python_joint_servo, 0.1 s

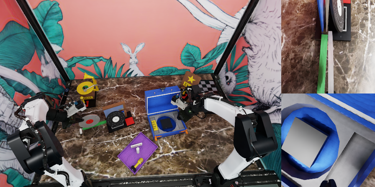R joints 12 97 65 -44 -19 -24, 328 -183 75, 14 36 -92, 62 -76 -20, 0. L joints 28 101 81 -76 38 99, 310 349 145, 21 -59 -78, -93 -36 2, 5. Camera -86 54 827, 63 -3 -78, -6 -100 -1
right.servo_j([0.201, 1.699, 1.133, -0.771, -0.331, -0.415])
right.gripper.move(0.000)
left.servo_j([0.496, 1.760, 1.405, -1.327, 0.666, 1.720])
left.gripper.move(0.005)

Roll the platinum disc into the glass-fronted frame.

left.servo_j([0.483, 1.802, 1.444, -1.345, 0.692, 1.764])
left.gripper.move(0.000)
